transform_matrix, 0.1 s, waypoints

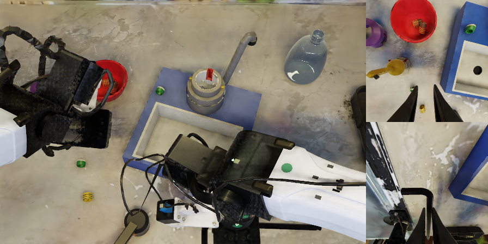R 138 -84 97, 0 -8 -100, 100 -2 1, 11. L 315 166 90, 39 -9 -92, -12 -99 4, 29. Camera 4 0 696, 48 0 -88, 0 -100 0
right matrix: 0.024 1.000 0.004 0.138 0.997 -0.024 -0.080 -0.084 -0.079 0.005 -0.997 0.097; gripper: 0.011
left matrix: 0.912 -0.125 0.391 0.315 -0.098 -0.991 -0.088 0.166 0.399 0.042 -0.916 0.090; gripper: 0.029

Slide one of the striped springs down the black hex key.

right matrix: 0.015 1.000 0.020 0.138 0.995 -0.014 -0.094 -0.090 -0.094 0.022 -0.995 0.101; gripper: 0.000
left matrix: 0.949 -0.031 0.313 0.273 -0.021 -0.999 -0.036 0.177 0.313 0.027 -0.949 0.087; gripper: 0.030
